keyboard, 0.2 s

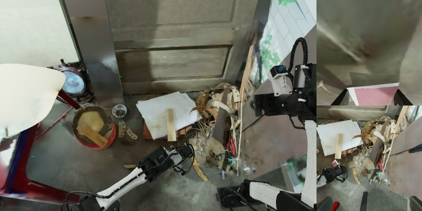R 355 614 299, -5 88 46, 99 0 11, 94. L 48 1293 241, -17 96 20, -75 0 -66, 55. Camera 1307, -2 90 43, 100 2 0

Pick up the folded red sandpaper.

L> d7 r14 w5 i1 l1 x40
